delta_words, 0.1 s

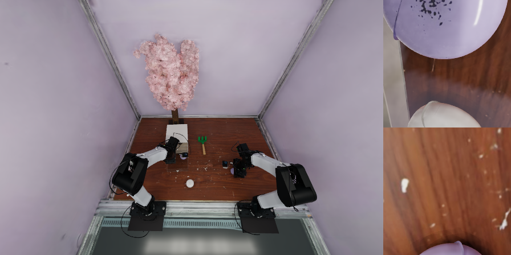R 287 860 332, -17 99 4, 18 -1 98, 64. L -148 844 434, -3 93 36, 4 36 -93, 56. Camera 876, -1 77 64, 100 1 0

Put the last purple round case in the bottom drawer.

R right 0 close 15 L left 2 up 24 near 12 tipnear 2 open 6
